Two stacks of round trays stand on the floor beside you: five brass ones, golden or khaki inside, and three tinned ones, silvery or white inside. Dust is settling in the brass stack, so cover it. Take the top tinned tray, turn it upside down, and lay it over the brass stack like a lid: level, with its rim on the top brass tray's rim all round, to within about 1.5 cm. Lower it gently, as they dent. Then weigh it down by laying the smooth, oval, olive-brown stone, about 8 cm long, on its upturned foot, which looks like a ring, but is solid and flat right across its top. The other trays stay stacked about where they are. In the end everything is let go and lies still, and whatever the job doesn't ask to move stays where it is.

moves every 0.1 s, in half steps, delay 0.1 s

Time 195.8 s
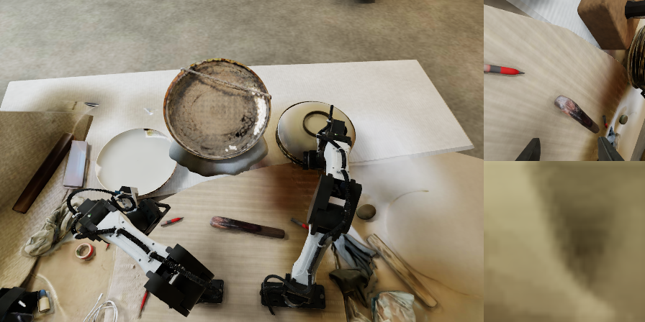C559 R576730383500597525600502492088 L446703329540576551564437544045

R514492547515504487500
R514492547515504487500
R515490517517502489500
R513490487518500491500
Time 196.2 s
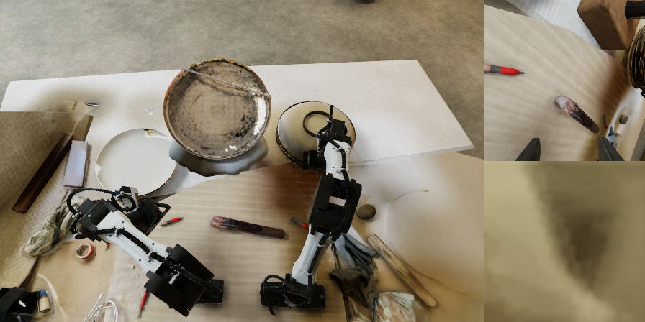C559 R576730383500597525600502492088 L446703329540576551564437544045

R513490487520500491500
R506474468522500491500
R504466456524502493500
R499464448524502493500
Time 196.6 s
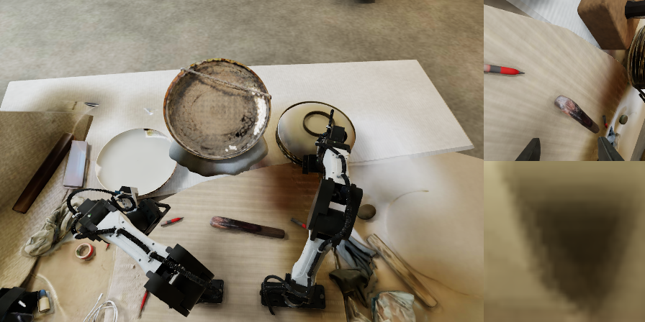C559 R576731380502595531600500492088 L446703329540576551564437544045

R500464462524500493500
R493450474530498496500
R485436473536494502500
R487444481530494502500
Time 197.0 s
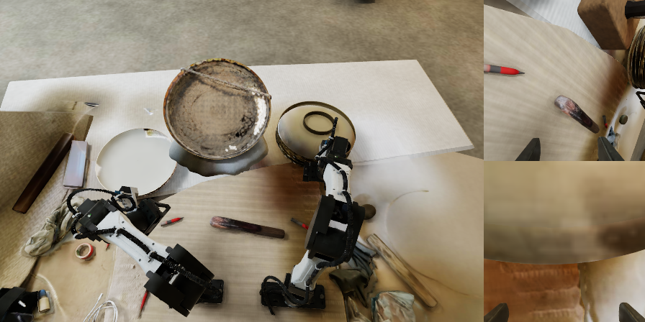C559 R575727373503591542600501490088 L446703329540576551564437544045

R494458492522496499500
R498480502512496497500
R496500496
R498502492
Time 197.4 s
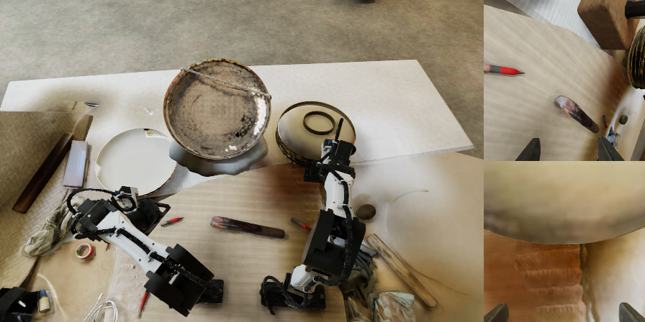C559 R574720372501586552600504491088 L446703329540576551564437544045

R498502492
R498502490
R499502490
R498502490
R498502490
R499502490
R499502490
R499502490
R499502490
R498502490
R500500492
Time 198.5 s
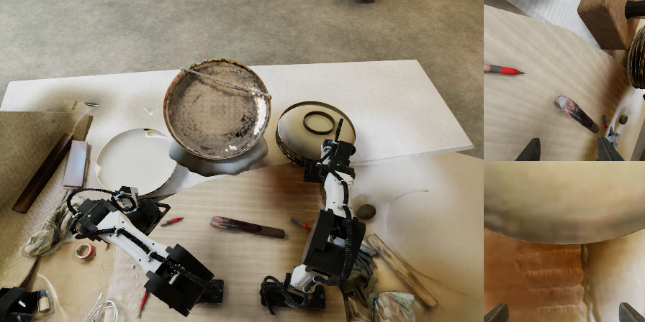C559 R574721372501586551600504492088 L446703329540576551564437544045

R500494496
R502490498
R502490498
R502490498
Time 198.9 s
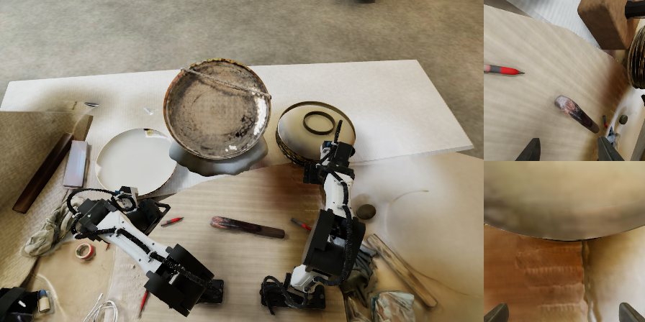C559 R573721371501586551600504492088 L446703329540576551564437544045

R502490498
R502490498
R502490498
R502492498
R502496498
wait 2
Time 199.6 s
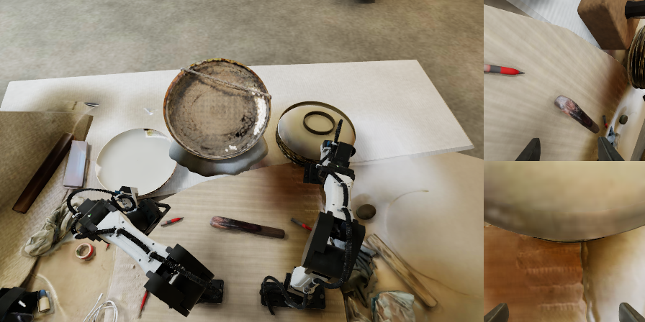C559 R573720371501585552600503493088 L446703329540576551564437544045

hold
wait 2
R499510512484506499500
R495522522470512500500
R492524542458514502500
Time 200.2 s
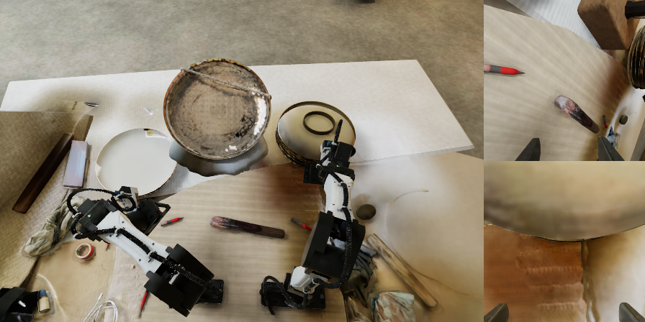C559 R574720372502586551600502492088 L446703329540576551564437544045

R486534547448516505500
R483538529448516505500
R484538509450516505500
R488532497464514502500
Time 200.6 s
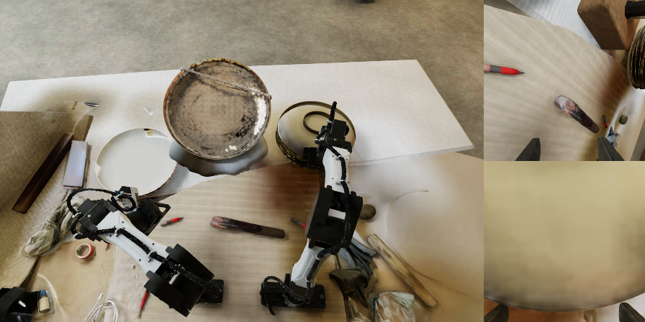C559 R574721384504592538599501487088 L446703329540576551564437544045

R492524504478510501500
R497534514490506499500
R499546524498506498500
R502548532
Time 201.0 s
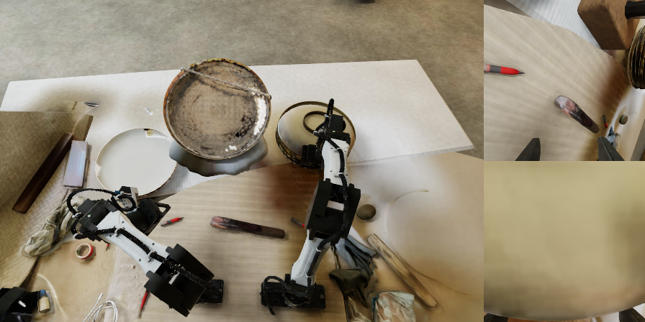C559 R574722384504595530599501485088 L446703329540576551564437544045

R506548538504504496500
R508530546508504496500
R513510555512504495500
R511506552510504496500
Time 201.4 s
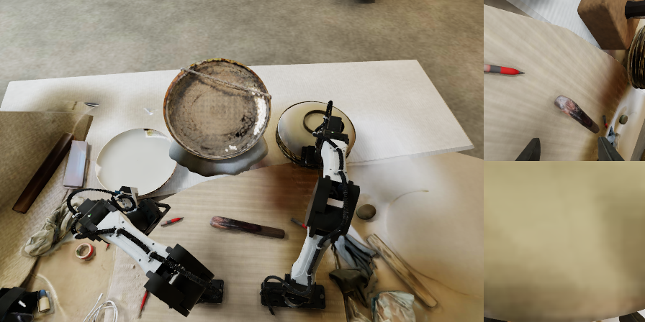C559 R574725386504595530599501485088 L446703329540576551564437544045

R508506550508504496500
R504506544508504496500
R506506544508504496500
R506506544508504496500
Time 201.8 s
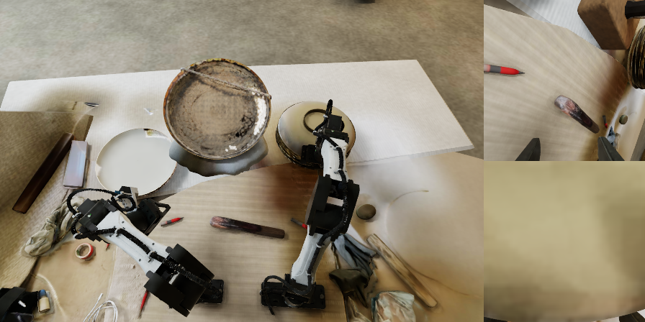C559 R574726387504595530599501485088 L446703329540576551564437544045

R506506544508504496500
R506506536508504496500
R505506530508504496500
R505506524506504496500
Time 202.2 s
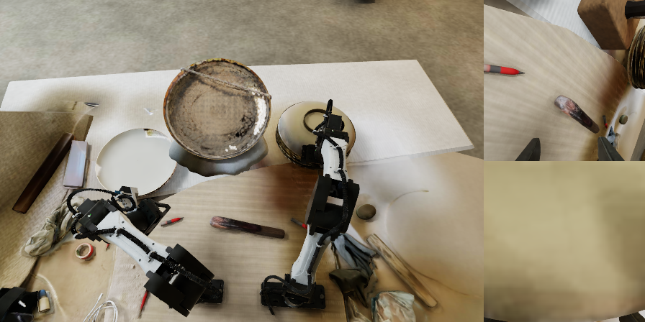C559 R574726387504596529599501485088 L446703329540576551564437544045

R503506518504504496500
R503508512504504496500
R500506506
R500506508
R498500508
R498494508
R498494508
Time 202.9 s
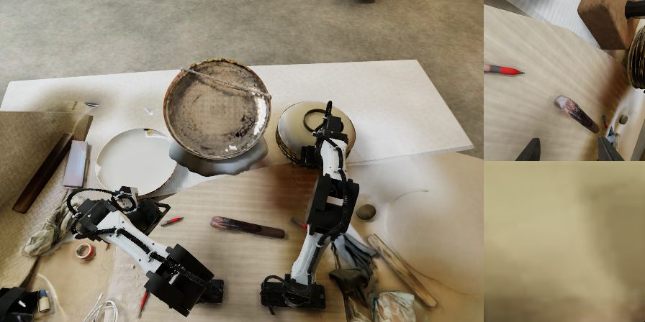C559 R574727387504596529599501485088 L446703329540576551564437544045

R500494508
R500494508
R502494508
R502494508
R502494508
R502494508
R502494508
R502494508
R502494508
R502496508
R502496508
R502496508
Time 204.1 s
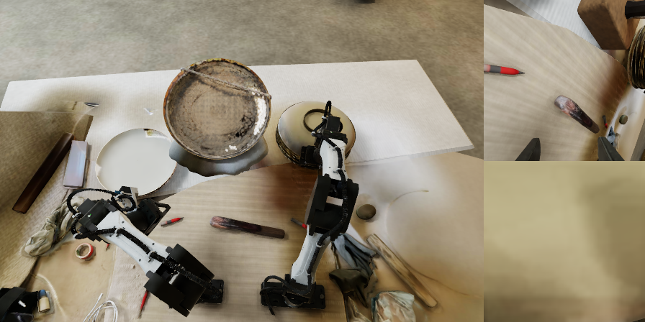C559 R574727386505596529599500483088 L446703329540576551564437544045

R502496508
R491502480494496506500
R478510453487492515500
R471512441483490517500
R464514430489488517500
R462512426495488518500
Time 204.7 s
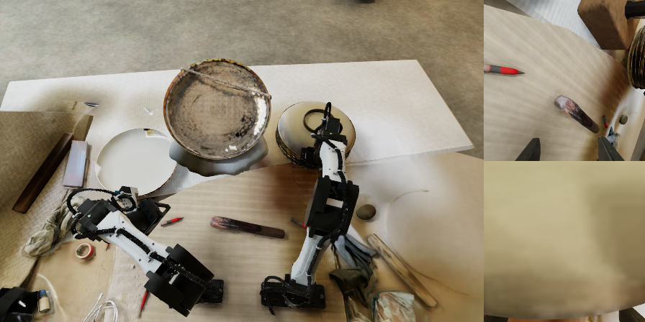C559 R573727383505596529599500483088 L446703329540576551564437544045

R477512409503498512500
R497504410508510504500
R505502432506510502500
R523500443502522500500
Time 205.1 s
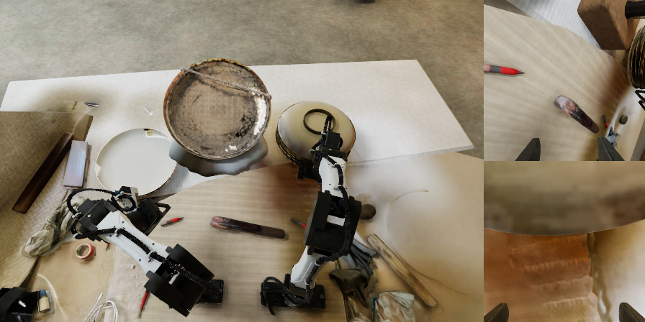C559 R572727370505594533598502480088 L446703329540576551564437544045

R539506442498532498500
R550514425494544496500
R556514423492548494500
R557510433494550494500
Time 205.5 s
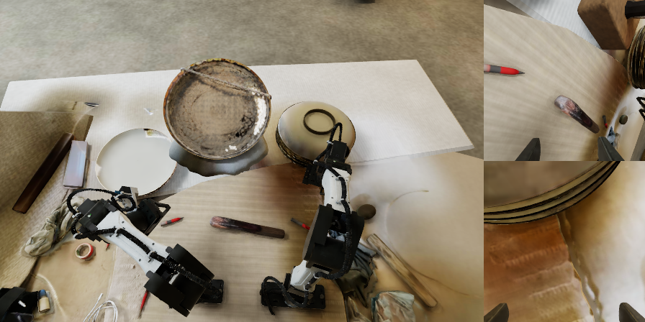C559 R578725364514592536593500464088 L446703329540576551564437544045

R557510439496550492500
R557514439496552492500
R555514439496552492500
R557514439498552492500
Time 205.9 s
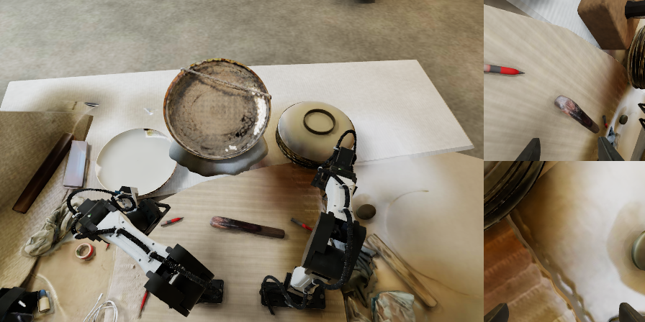C559 R587725358529590534581496441088 L446703329540576551564437544045

R557514439498552492500
R555518437498552490500
R553518437499552490500
R547532438496548492500
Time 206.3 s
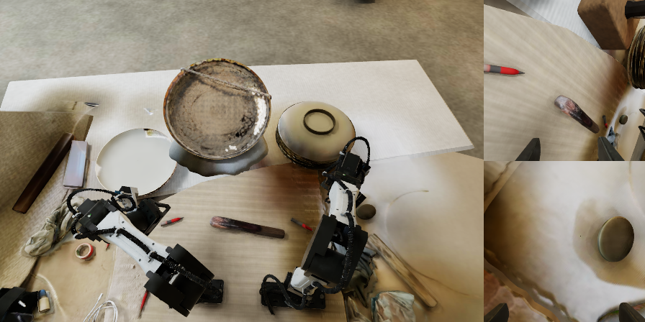C559 R596724353543586528562496421088 L446703329540576551564437544045

R541540440492542496500
R533544446488536499500
R522544453486526501500
R516548453484522503500
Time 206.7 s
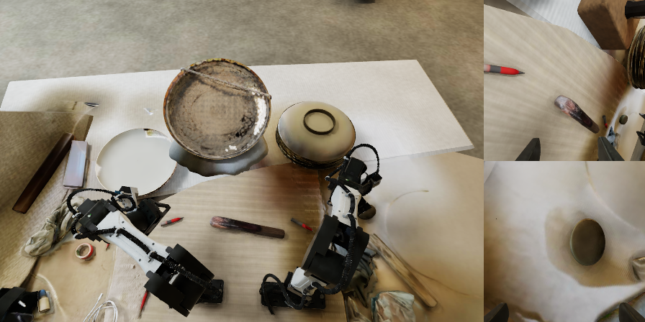C559 R603725348553582523543497410088 L446703329540576551564437544045

R514548451484520503500
R514546451484520505500
R512544453484518505500
R506544458484514505500
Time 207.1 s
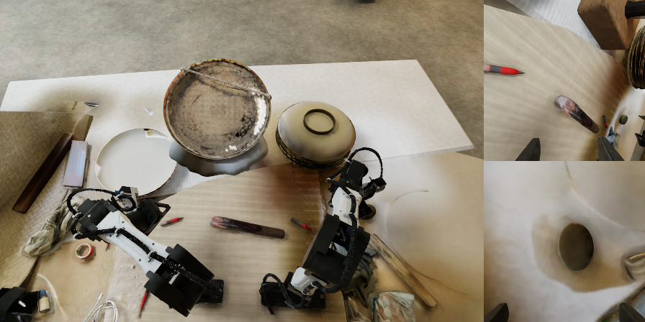C559 R606726345557580519533499406088 L446703329540576551564437544045

R506544466486512503500
R509542472488512501500
R509538476490510501500
R505538474486508503500
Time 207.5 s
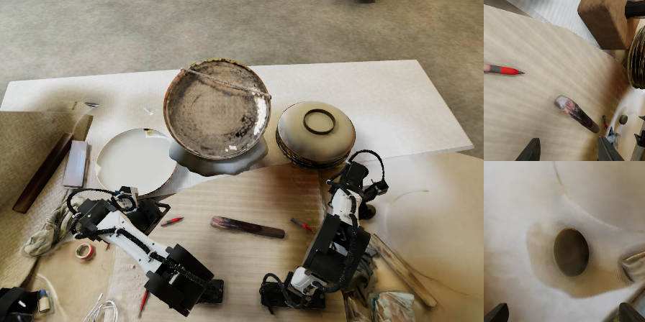C559 R608726345561577518527502404088 L446703329540576551564437544045

R501540472482504507500
R496540470480502509500
R495542470478500509500
R495542470478500509500
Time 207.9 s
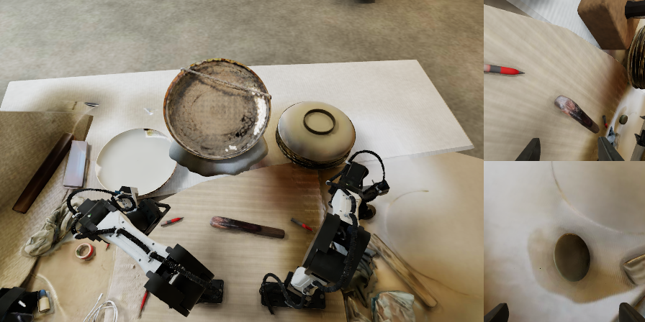C559 R609726345562576519525504403088 L446703329540576551564437544045

R495542470478500509500
R495542470478500509500
R495542470478500509500
R495542470478498509500
R495538470480498509500
R493526474482498507500
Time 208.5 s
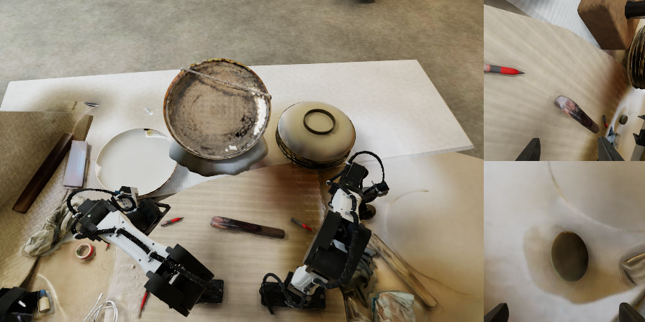C559 R609729344562577516524502403088 L446703329540576551564437544045

R493518480486498507500
R491518480486498507500
R491516480486496507500
R491516480486496507500
R491516480486496507500
R491516480486496507500
R491516480486496507500
R491516484488498505500
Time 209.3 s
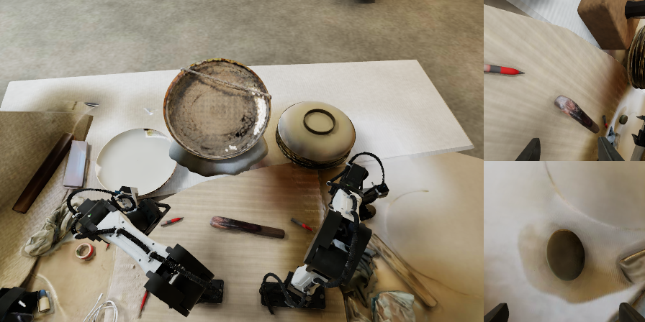C559 R609729343561578515523500403088 L446703329540576551564437544045

R493514488490498504500
R496510492492498502500
R496506494
R498504496
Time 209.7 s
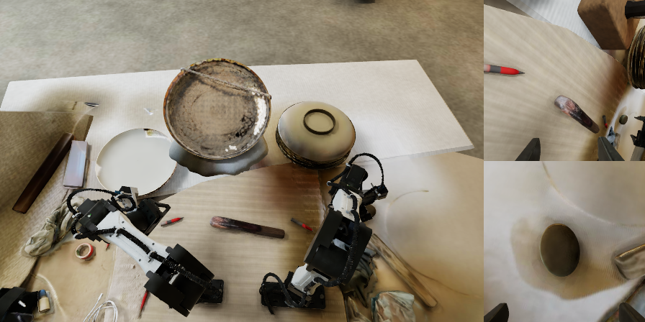C559 R608731341560579512524497403088 L446703329540576551564437544045

R498504498
R498504498
R506518508500490504500
R515534517500480506500
R535550526506472506500
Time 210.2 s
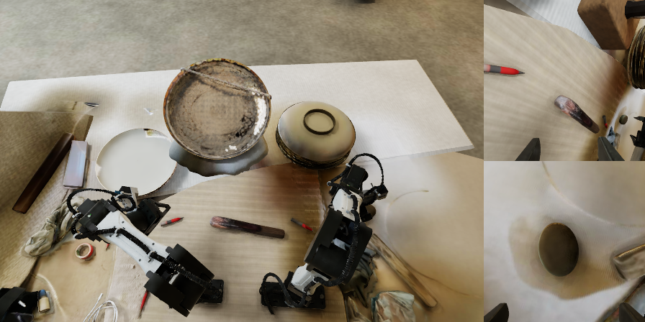C559 R609732341559580512525495403088 L446703329540576551564437544045

R550556538512466501500
R542536542516470499500
R543532550520470495500
R545532556522470491500
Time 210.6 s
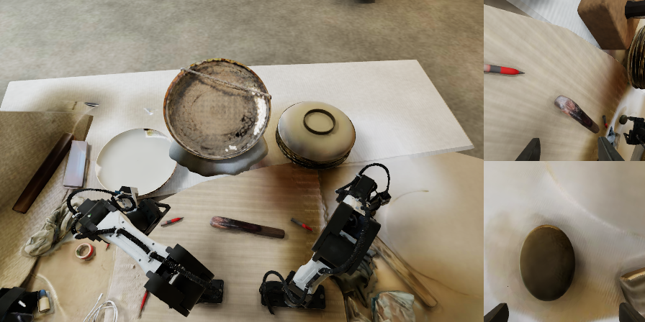C559 R615742340555582515534494406088 L446703329540576551564437544045

R543540550520476493500
R532542544516480493500
R522524545516484493490
R518512543518488493490
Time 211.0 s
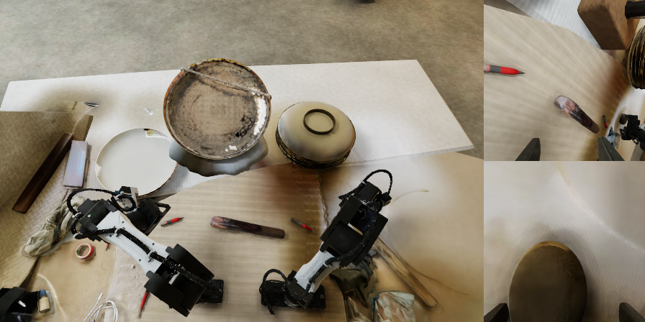C559 R620750342555581521541496409085 L446703329540576551564437544045

R512506533514492497460
R505504524512494499464
R501504518508494502481
R499504516508494502488
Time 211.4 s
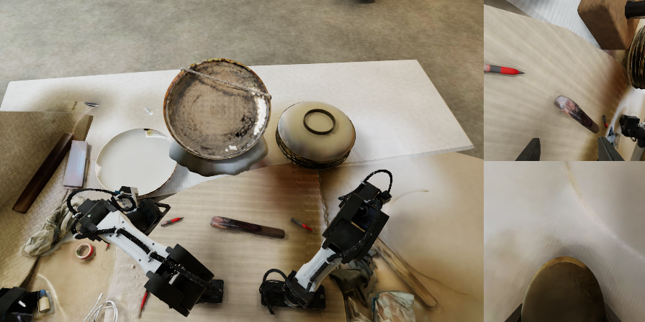C559 R622751345556579525543498410055 L446703329540576551564437544045

R499504516508494502488
R499504516508494502488
R509462526512494497490
R518420535516496491490
R516390533516496491490
R514362531516496491490
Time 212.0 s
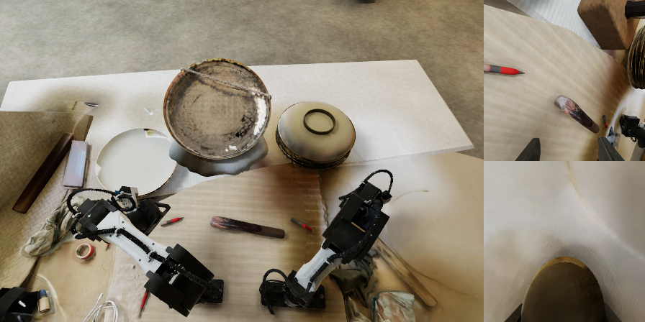C559 R622750345555580525544498410055 L446703329540576551564437544045

R518370535519496489490
R518398533517498489490
R513436527514498491490
R509452522512498493490
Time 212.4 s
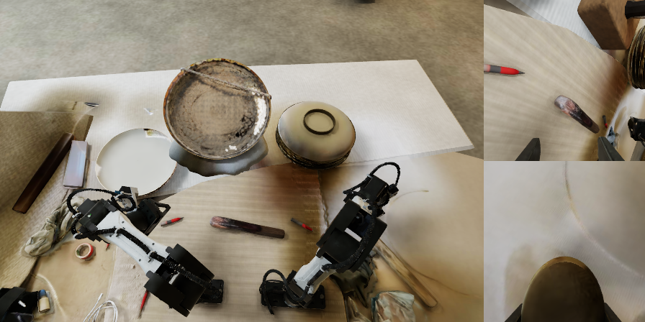C559 R623740346556578527544499410055 L446703329540576551564437544045

R513450525514498491490
R515446529516498491490
R515446529516498491490
R515446529516498491490
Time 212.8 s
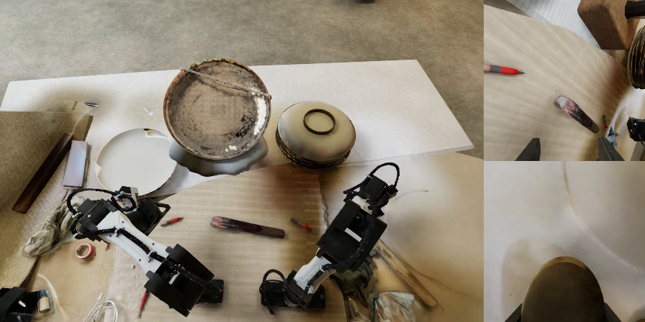C559 R622740345555579526544499410055 L446703329540576551564437544045

R517446529515498489490
R518444531515498489490
R518444531517498489490
R518444531517498489490
R518444531517498489490
R518444531517498489490
R518444531517498489490
R518444531515498489490
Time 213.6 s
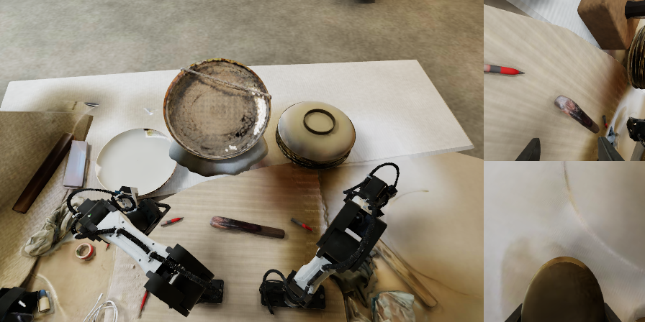C559 R622740345555580526545499411055 L446703329540576551564437544045

R517450527513498489490
R513464519510500492490
R507482512506500496490
R504488510506500496490
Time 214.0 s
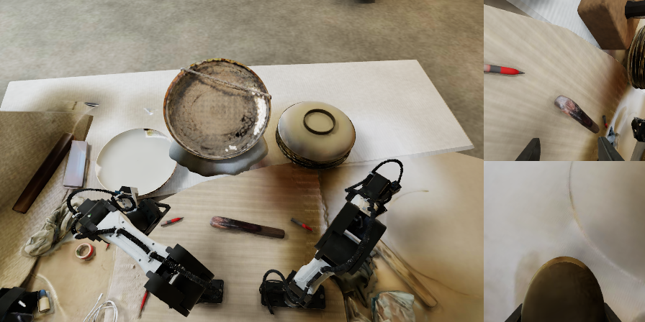C559 R624735348557577530545502411055 L446703329540576551564437544045

R504488510506500496490
R504488510506500496490
R504486510506500496490
R504488510506500496490
R504488510506500496490
R494478530504492498490
R483470553504486498490
R476460575502478500490
R468460588498474502490
R459454592494468504490
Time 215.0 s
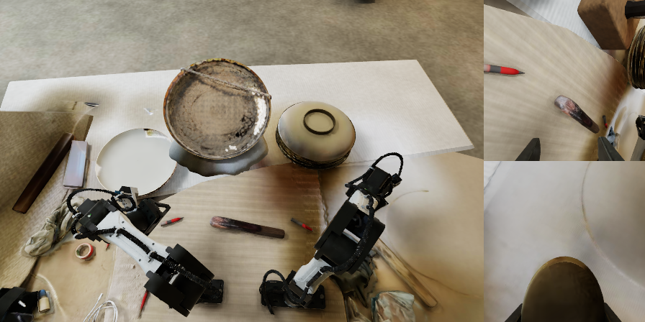C559 R623729355557574535549503413055 L446703329540576551564437544045

R452454590490468506490
R444458591486466507490
R438464589484464507490
R430468588484462507490
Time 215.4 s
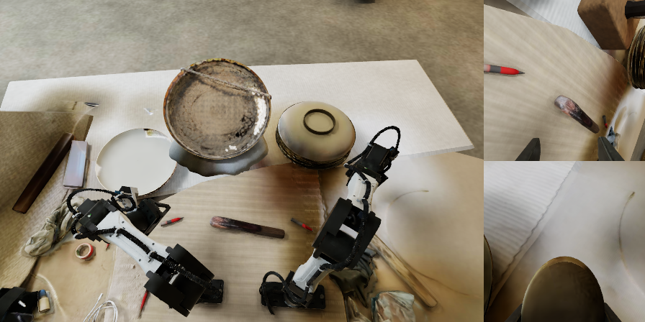C559 R619714371553571546562505422055 L446703329540576551563437544045

R426472586484462509490
R428484578484466509490
R431496572484468507490
R435508561482470507490
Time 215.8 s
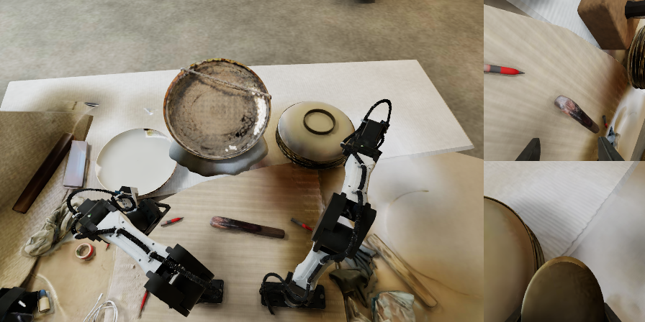C559 R610702386545571555575504434055 L446703329540576551563437544045

R433518561482472507490
R431520566484472507490
R427520566484472507490
R425524568486470507490
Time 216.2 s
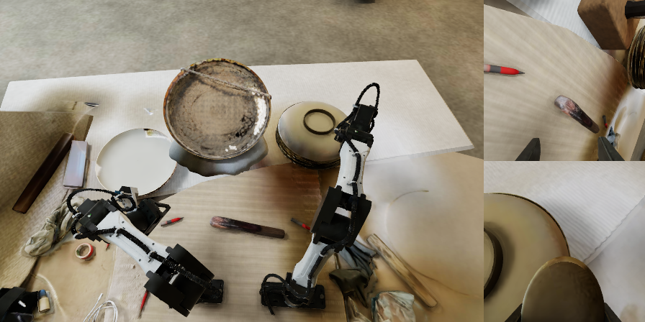C559 R602698397537573558582503443055 L446703329540576551563437544045

R423528566486470505490
R423532564486470505490
R421536564486470505490
R417538564488470505490
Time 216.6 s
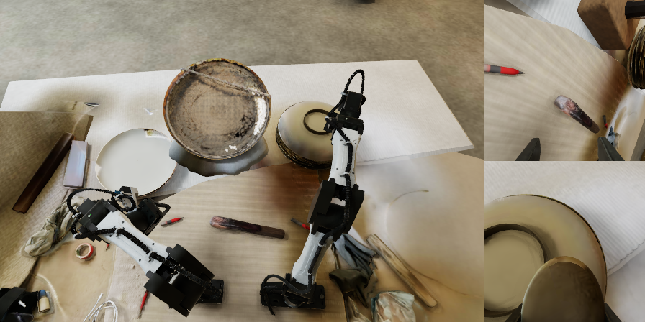C559 R592696408529574561589502455055 L446703329540576551563437544045

R417538560488472505490
R421550564488472505490
R427562568488474505490
R448562549488480505490
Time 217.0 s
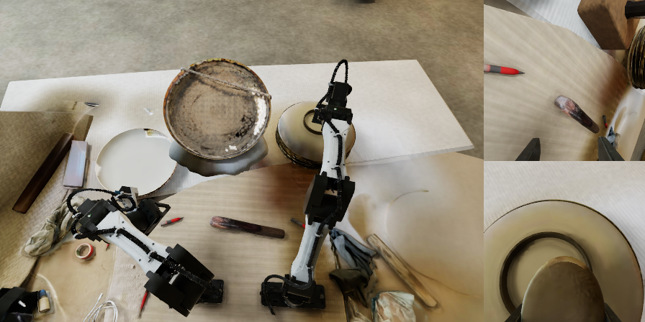C559 R581696420520573565595502468055 L446703329540576551563437544045

R468580538490486502490
R484592531492492502490
R489574529498494502490
R489562527500494502490
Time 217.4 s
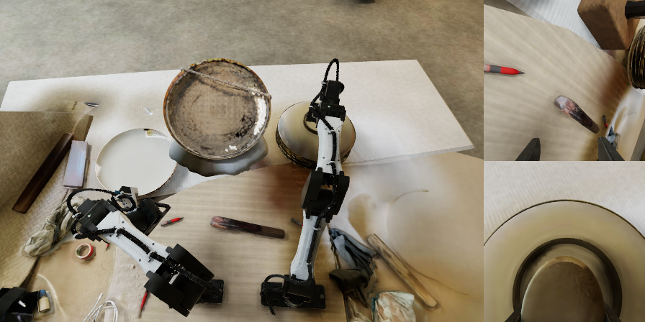C559 R578702424518575564596502471055 L446703329540576551563437544045

R489558517
R487552513498496502490
R486560507494496502490
R484554503492496502490
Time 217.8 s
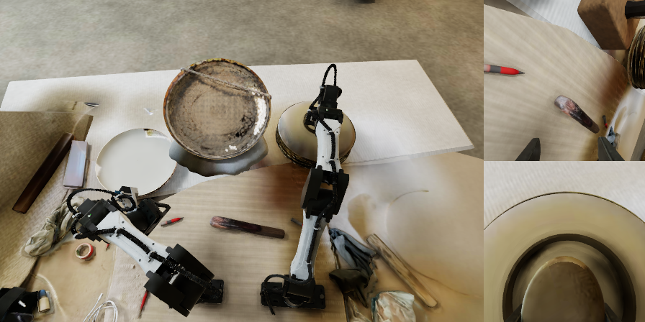C559 R578707424517576563596502472055 L446703329540576551563437544045

R486544507494496502526
R488540507496496502526
R486538507496496502518
R486542503492496502500
